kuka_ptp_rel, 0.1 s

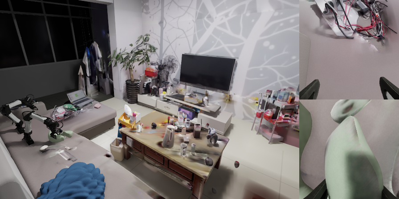R joints -52 107 78 -45 -1 4, 254 -519 84, 17 -21 -96, -83 -56 -3, 66. L joints 26 65 65 -54 18 20, 286 285 244, 65 -2 -76, 0 -100 3, 94. Camera -313 -2601 1367, 71 59 -39, 64 -77 0

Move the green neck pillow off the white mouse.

R: PTP_REL {A1 0.00, A2 0.05, A3 -0.12, A4 0.14, A5 -0.02, A6 -0.07}
R: GRIP(26.3)
L: PTP_REL {A1 -0.05, A2 -0.02, A3 -0.04, A4 0.13, A5 0.02, A6 0.18}
